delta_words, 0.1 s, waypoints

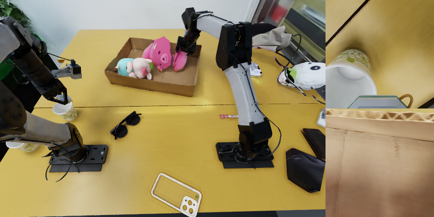R 107 488 761, -23 90 37, 96 28 -9, 51. L -376 414 355, 3 100 1, 74 -1 -67, 44. Camera 551, 0 80 60, 100 0 0

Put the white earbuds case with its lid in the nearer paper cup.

R down 21 away 1 tipnear 1 close 40 L left 25 down 4 away 9 tipnear 1 ccw 4 tipleft 1 close 10
